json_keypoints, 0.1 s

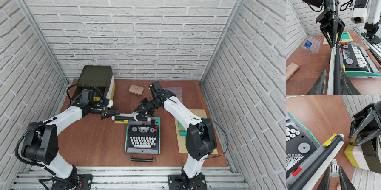R 327 -30 187, 2 75 -66, 53 55 64, 17. L 329 81 191, 4 -96 -26, -99 0 -14, 31. Camera -124 -56 905, 63 -1 -78, 0 -100 1
{"right": {"points": [324.4, -120.3, 266.3, 316.8, -40.2, 175.4, 336.5, -19.9, 199.2]}, "left": {"points": [323.7, 196.6, 222.7, 303.7, 80.8, 187.7, 353.9, 81.0, 195.0]}}

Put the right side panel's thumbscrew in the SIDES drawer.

{"right": {"points": [333.3, -108.8, 258.3, 326.9, -15.2, 182.7, 338.0, -4.9, 197.5]}, "left": {"points": [324.6, 197.3, 227.1, 307.6, 81.3, 191.0, 357.2, 82.2, 200.1]}}
